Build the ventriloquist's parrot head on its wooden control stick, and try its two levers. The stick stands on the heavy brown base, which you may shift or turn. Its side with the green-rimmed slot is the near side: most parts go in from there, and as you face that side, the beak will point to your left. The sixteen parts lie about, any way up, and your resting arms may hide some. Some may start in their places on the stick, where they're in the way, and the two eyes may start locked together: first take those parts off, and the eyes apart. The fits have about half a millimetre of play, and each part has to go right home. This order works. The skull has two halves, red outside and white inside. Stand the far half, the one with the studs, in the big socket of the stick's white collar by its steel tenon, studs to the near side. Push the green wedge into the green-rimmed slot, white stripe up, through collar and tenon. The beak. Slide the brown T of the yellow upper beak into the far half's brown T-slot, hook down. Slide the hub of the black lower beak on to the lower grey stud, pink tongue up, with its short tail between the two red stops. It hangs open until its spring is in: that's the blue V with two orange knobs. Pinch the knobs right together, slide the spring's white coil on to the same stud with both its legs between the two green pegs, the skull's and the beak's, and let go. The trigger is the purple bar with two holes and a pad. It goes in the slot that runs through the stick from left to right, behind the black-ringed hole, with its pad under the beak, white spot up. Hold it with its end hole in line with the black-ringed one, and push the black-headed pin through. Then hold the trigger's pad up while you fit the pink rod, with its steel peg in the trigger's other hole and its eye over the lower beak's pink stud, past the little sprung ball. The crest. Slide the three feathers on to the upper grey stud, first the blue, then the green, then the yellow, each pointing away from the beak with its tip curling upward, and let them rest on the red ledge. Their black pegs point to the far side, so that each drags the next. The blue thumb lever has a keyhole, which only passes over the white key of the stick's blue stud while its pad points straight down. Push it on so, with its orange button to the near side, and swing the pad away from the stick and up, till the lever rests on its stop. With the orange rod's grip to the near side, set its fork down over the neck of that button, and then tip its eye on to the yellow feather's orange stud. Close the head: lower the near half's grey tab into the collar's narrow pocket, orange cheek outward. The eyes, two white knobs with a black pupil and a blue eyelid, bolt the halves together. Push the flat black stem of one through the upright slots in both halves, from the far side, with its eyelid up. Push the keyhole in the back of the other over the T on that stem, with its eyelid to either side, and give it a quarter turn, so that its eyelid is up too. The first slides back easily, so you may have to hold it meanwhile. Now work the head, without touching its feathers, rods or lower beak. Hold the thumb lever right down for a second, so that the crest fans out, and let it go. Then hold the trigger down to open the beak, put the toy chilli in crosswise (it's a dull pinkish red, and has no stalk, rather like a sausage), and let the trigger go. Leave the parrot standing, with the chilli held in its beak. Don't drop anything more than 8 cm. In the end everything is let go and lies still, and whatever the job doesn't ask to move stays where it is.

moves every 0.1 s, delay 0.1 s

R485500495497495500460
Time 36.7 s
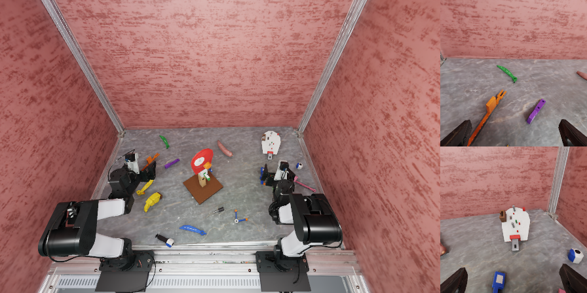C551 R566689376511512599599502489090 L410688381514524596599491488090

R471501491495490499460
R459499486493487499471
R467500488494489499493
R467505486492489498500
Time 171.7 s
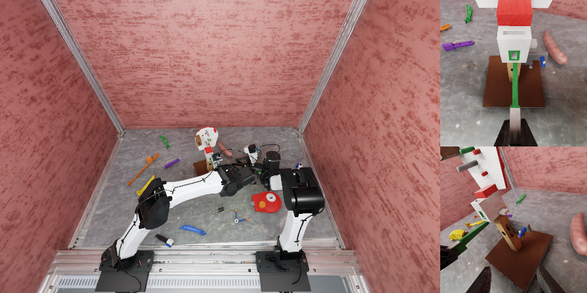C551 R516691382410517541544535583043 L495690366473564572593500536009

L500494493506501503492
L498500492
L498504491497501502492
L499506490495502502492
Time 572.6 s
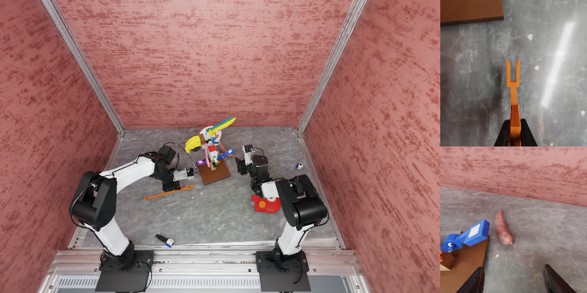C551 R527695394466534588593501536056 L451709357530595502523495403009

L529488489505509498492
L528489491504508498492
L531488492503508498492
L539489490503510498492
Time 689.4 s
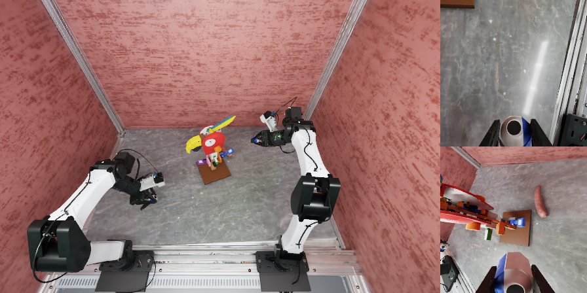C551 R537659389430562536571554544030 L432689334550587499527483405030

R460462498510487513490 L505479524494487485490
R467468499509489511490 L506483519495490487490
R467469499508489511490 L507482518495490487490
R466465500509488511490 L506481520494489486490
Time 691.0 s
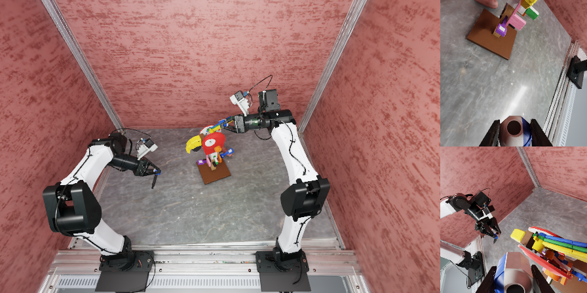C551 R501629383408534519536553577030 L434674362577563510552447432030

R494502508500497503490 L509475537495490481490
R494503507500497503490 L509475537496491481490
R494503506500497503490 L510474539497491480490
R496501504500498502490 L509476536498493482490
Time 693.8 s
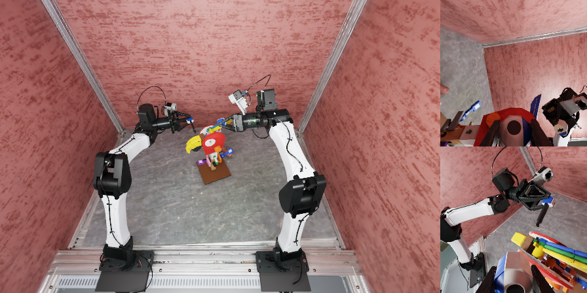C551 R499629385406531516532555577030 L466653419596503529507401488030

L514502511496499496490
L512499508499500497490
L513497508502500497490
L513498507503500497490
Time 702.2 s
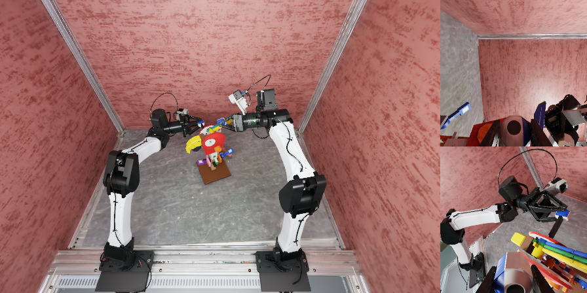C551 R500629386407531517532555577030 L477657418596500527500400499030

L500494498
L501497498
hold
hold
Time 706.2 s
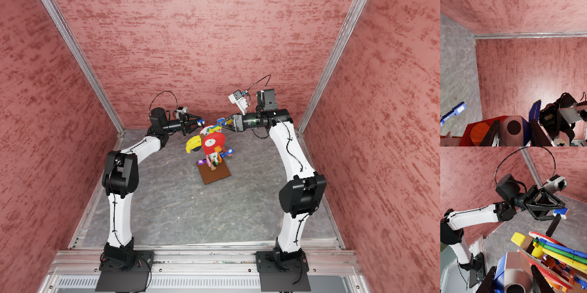C551 R500629386407531517532555577030 L477654417596499526500400498030

L500502499
L500502500
hold
hold
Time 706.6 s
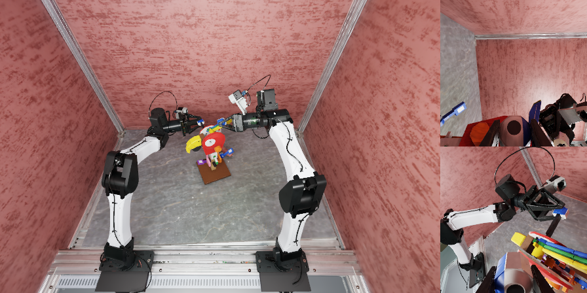C551 R500629386407531517532555577030 L477654417596499527500400498030

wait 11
L502502497
L503502494
L503502494
L504503492
L506503489
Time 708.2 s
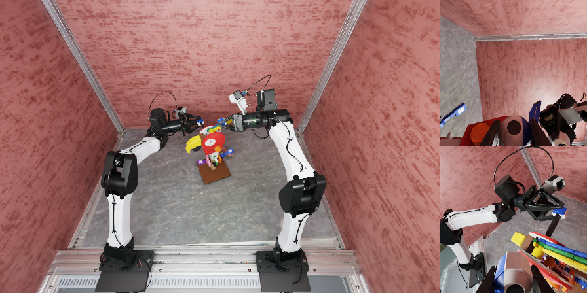C551 R500629386407531517532555577030 L477654417596499529500400497030

L507503488
L509503485499504500490
L511503483499505500490
L512503482499505500490
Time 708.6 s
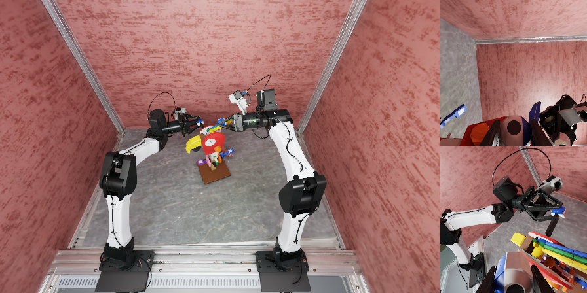C551 R500629386407531517532555577030 L476654416595498532500400496030

L513504480498506501490
L515504478498507501490
L500500500500500500490
L500500500
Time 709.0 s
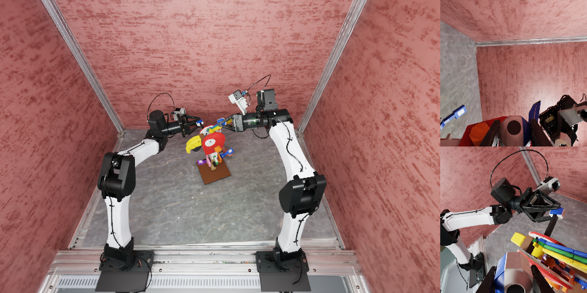C551 R500629386407531517532555577030 L477654415594498533500400495030

L497499503
L498500502
L498500503
L501501503497502500490
L503503503496505500490
L503503504496506500490
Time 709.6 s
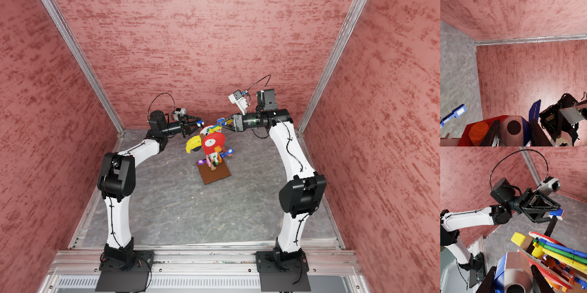C551 R500629386407531517532555577030 L477653415594498533500400494030

L503503502495506498490
L502504500494505498490
L502503499495505498490
L502502499496506499490
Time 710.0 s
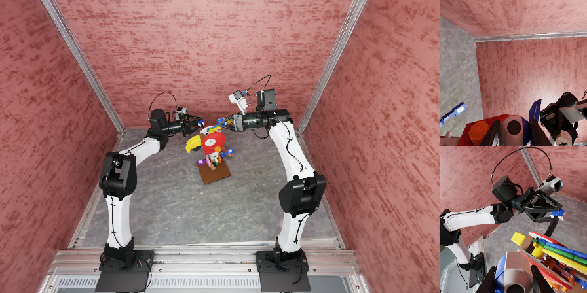C551 R500629386407531517532555577030 L478654415596499529501400495030

L503502498498505500490
L502502497499503500490
L501502498499500500490
L501502498499498500490
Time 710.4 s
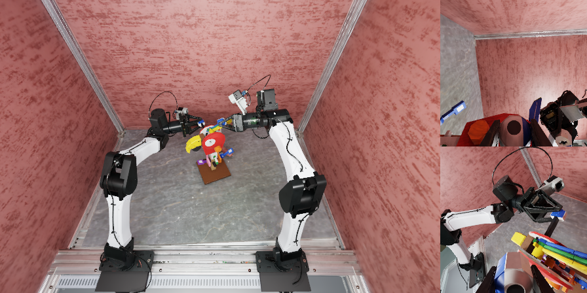C551 R500629386407531517532555577030 L478654415596499527501400495030

L501502498498500499490
L501503498497501499490
L502502498497502499490
L502502498497502499490
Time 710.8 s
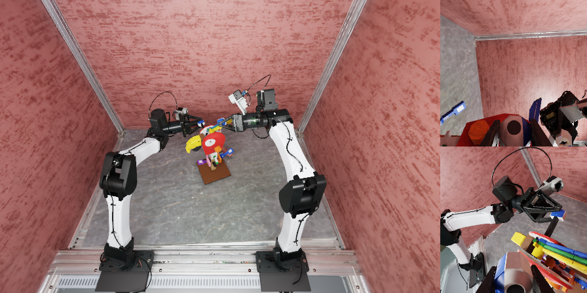C551 R500629386407531517532555577030 L478654415596499528501400495030

L502502498497502499490
L502502498497502499490
L502502498497502499490
L502502498497502499490
L501502499497501499490
L499502501
L498501503
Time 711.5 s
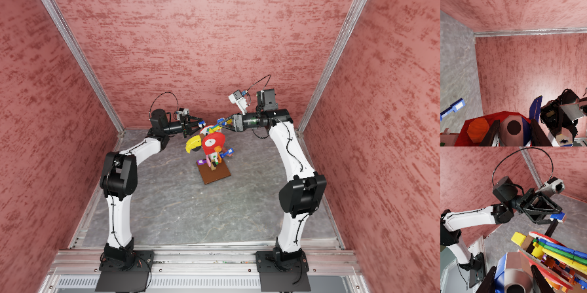C551 R500629386407531517532555577030 L479654413597499526500400497030

L498500503
L498500503
L498499503
L498499502
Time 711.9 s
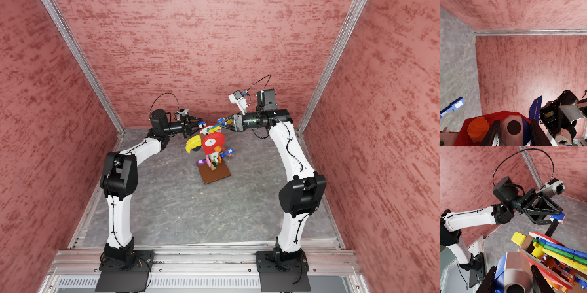C551 R500629386407531517532555577030 L479654413597499526500400499030

L499499502
L499499502
hold
L500499498
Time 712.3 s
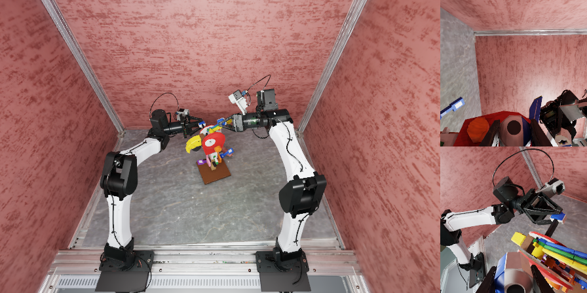C551 R500629386407531517532555577030 L479654413597499526500400498030

L501499496
L501499493
L502500491
L501500491
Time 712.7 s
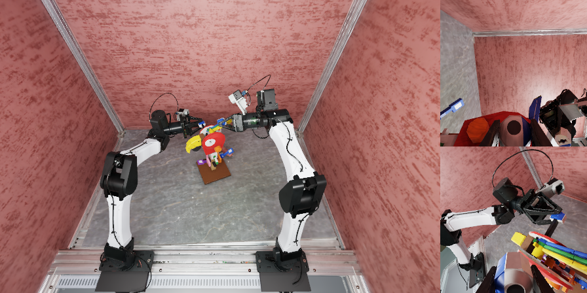C551 R500629386407531517532555577030 L479654413596498527499400497030

L500500500500500500490
L500500500500500500490
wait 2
L502500498500502501490
L504500497500503502490
L505500494500503502490
L505500491500503502490
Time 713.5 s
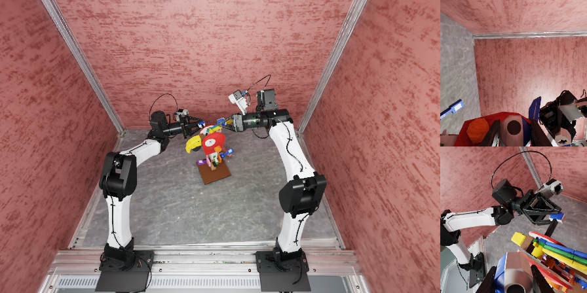C551 R500629386407531517532555577030 L479654413596498528498400497030

L506500489500503502490
L507500486500503502490
L508500485500503502490
L509500483500503502490
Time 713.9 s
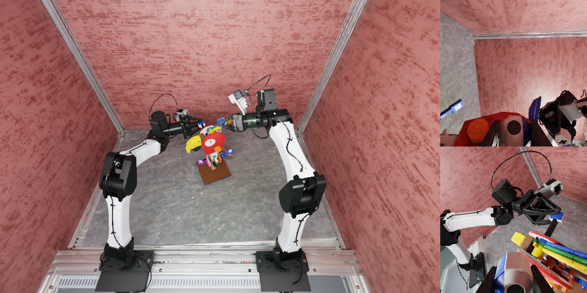C551 R500629386407531517532555577030 L479654413596498529498400497030

L510500481500503502490
L509500483500503502490
L510500483500504502490
L511500482501505502490
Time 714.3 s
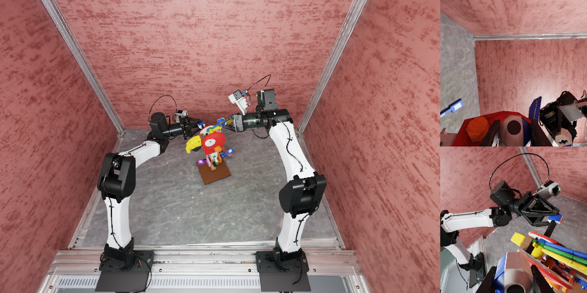C551 R500629386407531517532555577030 L479654412595498531499400497030

L511500482501505502490
L511500482501506502490
L512500482501507502490
L512500483501507502490
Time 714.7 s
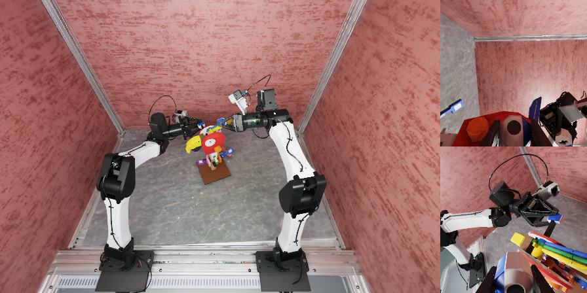C551 R500629386407531517532555577030 L478654412595498532498400497030

L512500483501507502490
L512500482501507502490
L511500483501507502490
L511500483501507502490
L512500483501507502490
L512500483501507502490
L510499485501507502490
L509498487501507502490
L508497490501507502490
L507496493501507502490
L507496493501507502490
L507496492501507501490
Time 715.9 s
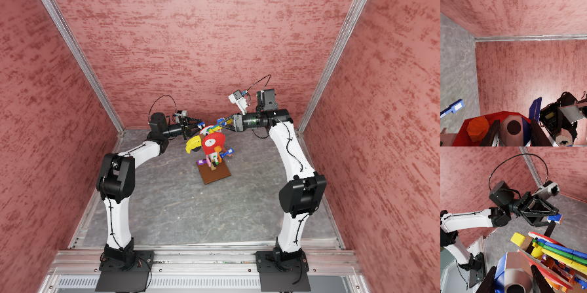C551 R500629385407531517532555577030 L478654412595498531499400497030

L506496492501506501490
L503496495501503500490
L502496496
L503496494
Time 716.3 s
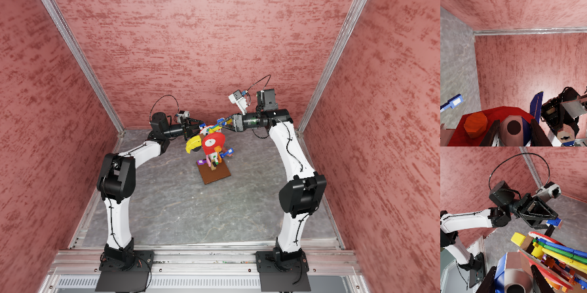C551 R500629385407531517532555577030 L480654409596499527500400497030

L503496493
L503496493
L503496493
L502497494
L502497494
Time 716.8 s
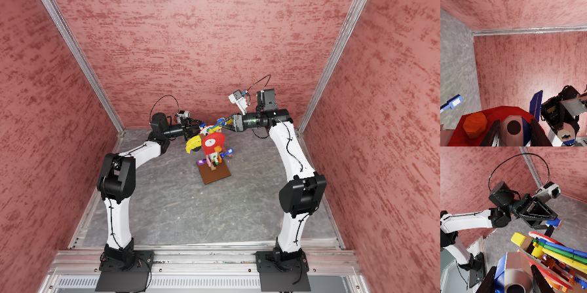C551 R500629385407531517532555577030 L480654409596498527499400495030

L502497494
L502497494
L502497495
L501497497
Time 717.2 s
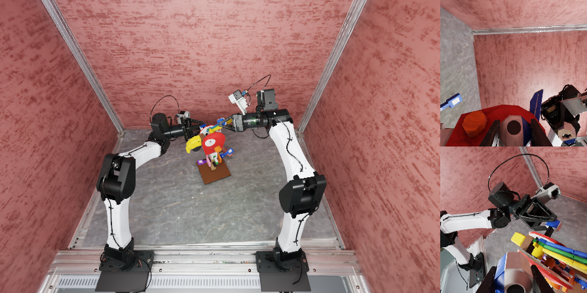C551 R500629385407531517532555577030 L481654408596498526499400495030

L500497499
L500496499
L499496500
L499496500
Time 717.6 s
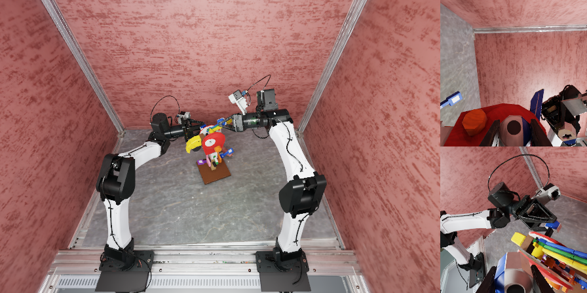C551 R500629385407531517532555577030 L481654408597499526500400497030

L499496500
L499496500
L499496500
L499496501
L499496501
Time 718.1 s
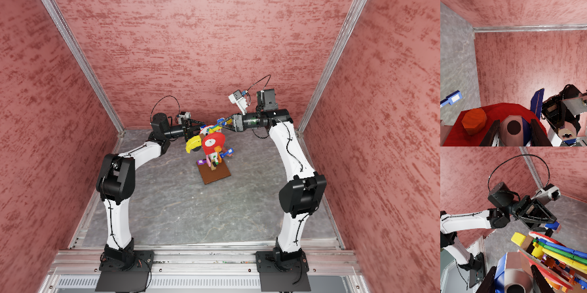C551 R500629385407531517532555577030 L481654407597499526500400498030

L499496501
L499496501
L499496501
L499496501
L499497501
L499497501
L499497501
L499497501
L500497500
L500496499
L501496497
L502496496
L502496494
L502497493
L503497492
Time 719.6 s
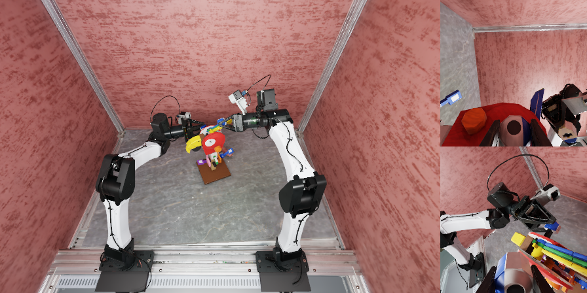C551 R500629385407531517532555577030 L482654407597499526500400497030

L504497491
L504497491
L504496491
L503496493
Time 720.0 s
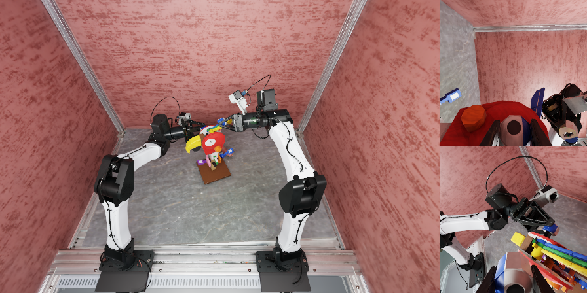C551 R500629385407531517532555577030 L482654405596500526500400498030

L503496495
L502496496
L502496496
L502496496
L502496496
L502496496
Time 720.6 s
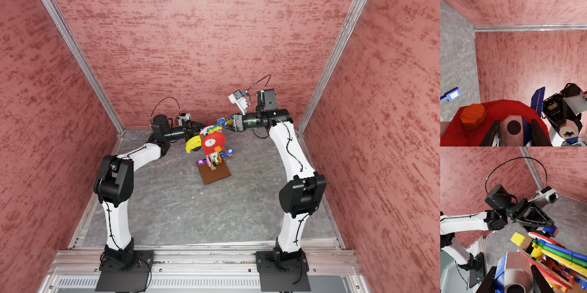C551 R500629385407531517532555577030 L482654405596500526500400498030

L501496497
L501496498
L501497499
L501497499
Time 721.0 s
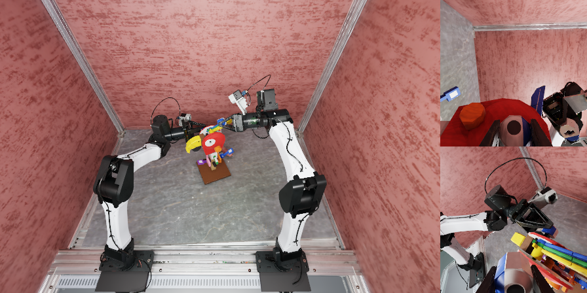C551 R500629385407531517532555577030 L483654404597500526500400497030

L500497499
L500497499
L500497499
L500497499
L500497499
L500497499
L501497499
L500497499
L500497499
L500497499
L501497499
L500497499
L500497499
L500497499
L501498499
L502498498502501500490
L502498497
L502498496
L503498495
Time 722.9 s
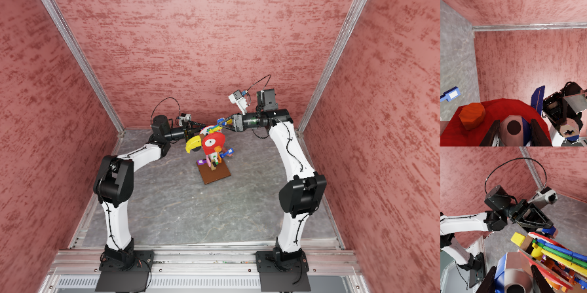C551 R500629385407531517532555577030 L483654404596499526500400497030

L503498494
L503498494
L503498494
L503498495
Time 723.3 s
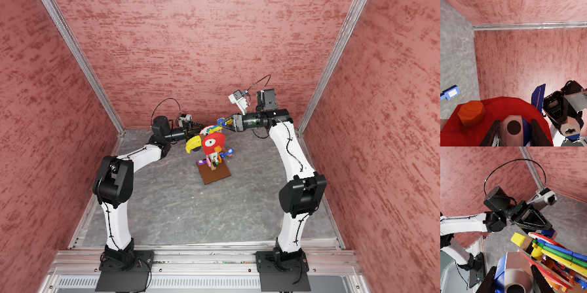C551 R500629385407531517532555577030 L483654403597499526500400497030

L503498495
L503498495
L502498495
L502498497
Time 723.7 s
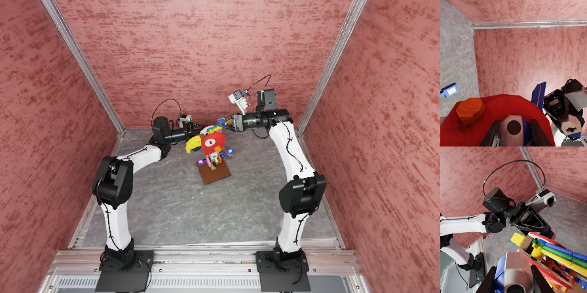C551 R500629385407531517532555577030 L484654401597499526500400497030

L501498498
L501498498
L501498498
L501498498
L501498498
L501498498
L501498498
L501499499
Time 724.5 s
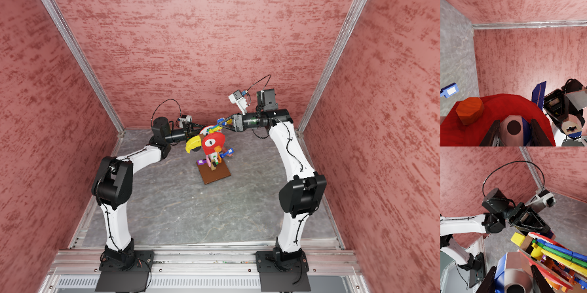C551 R500629385407531517532555577030 L484654401597499526500400497030

L501499499
L501500499
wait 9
R500499500505503500490
R501497501511507501490
R501495502515511501490
R500486503520512502490
R500480505523513502490
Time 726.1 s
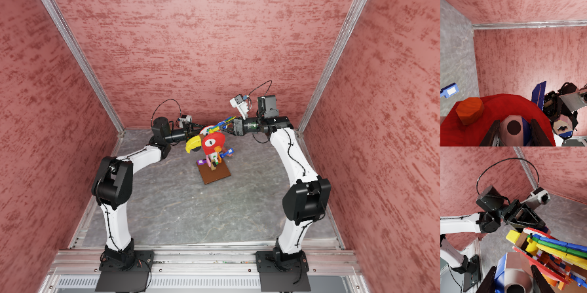C551 R501633385408531522536553577030 L484654401596499526500400497030

R501481507522515503490
R502484508520516503490
R503485508519517503490
R504484508518517504490
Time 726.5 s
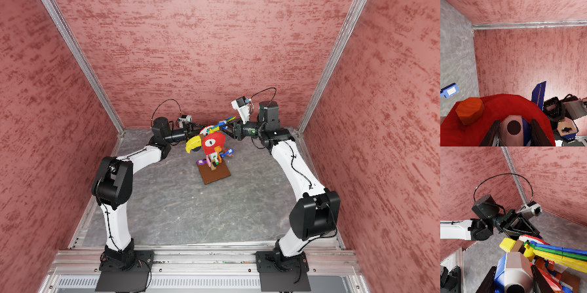C551 R501631384411525539546537581030 L484654401597499526500400497030

R506483507518518504490
R507482506518518505490
R508482505518519505490
R508486500518521506490
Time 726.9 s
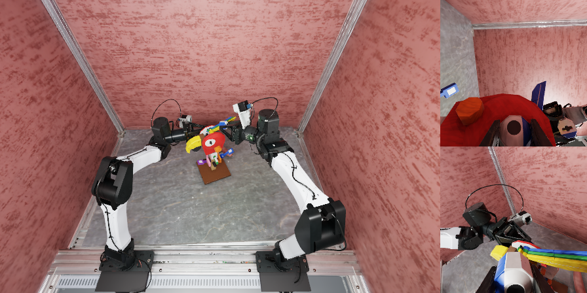C551 R501630384417517553556527578030 L484654401597499526500400497030

R508490496519523507490
R508493492520525509490
R510491493522526510490
R512487496521524510490
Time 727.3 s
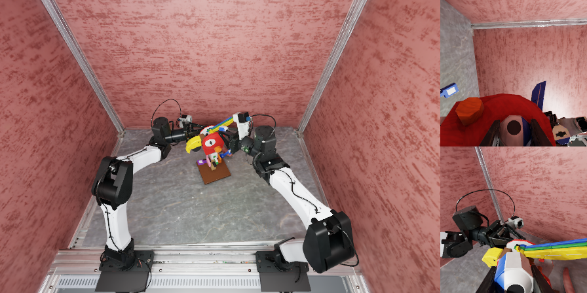C551 R501634379427507568568519571030 L484654401597499526500400496030

R513483499519522510490
R513481499518520510490
R512482497517518509490
R511488492518519510490
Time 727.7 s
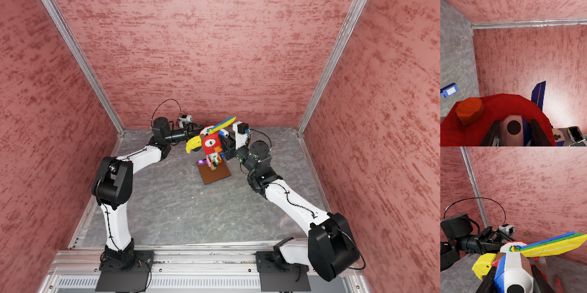C551 R501635378439493579578514561030 L484654401597499526500400496030

R510492488520521511490
R507500486521522512490
R506506488520522512490
R503514494514518507490
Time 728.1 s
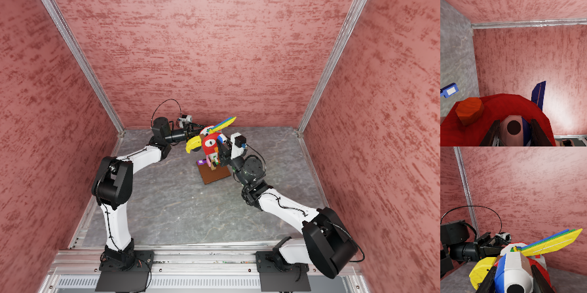C551 R499638373451478584585511552030 L484654401597499526500400496030

R501516498510514502490
R498513499507510500490
R495516500505508498490
R495518500502506497490
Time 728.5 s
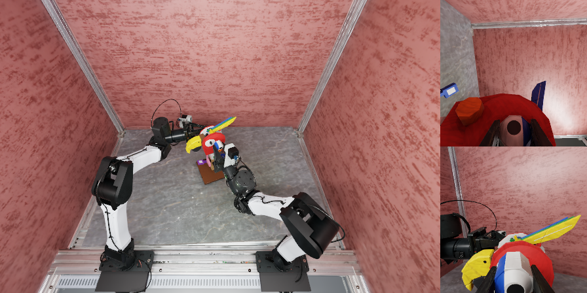C551 R496646373459471587589507544030 L484654401597499526500400496030

R496518503501505497490
R496515504501504497490
R495514505501504498490
R495512504501503498490
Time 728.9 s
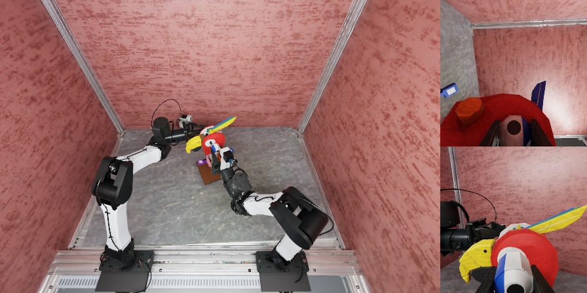C551 R494650373460472587590503543030 L484654401597499526500400496030

R496507504501503499490
R497503504502503500490
R496502504502503500490
R495503504502503500490
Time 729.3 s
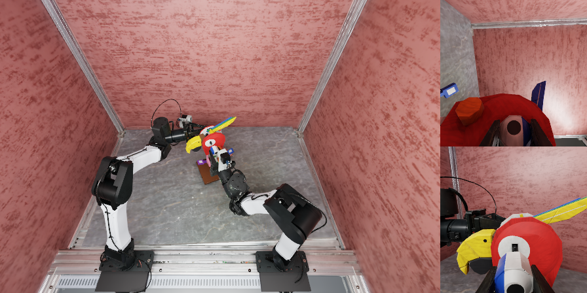C551 R492655374460475588591500542030 L484654401597499526500400496030

R495503504
R497501503
R499498502502502501490
R500496502502502502490
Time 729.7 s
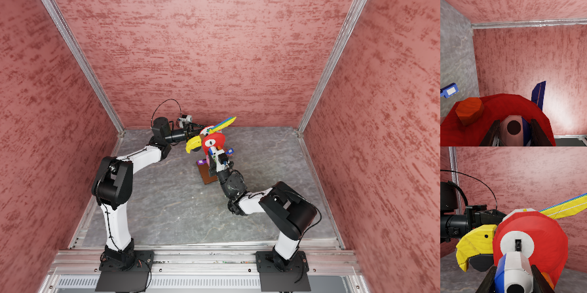C551 R491657375459475588591498541030 L484654401597499526500400496030

R500496501501502502490
R500496502501502502490
R500496502
R500497501
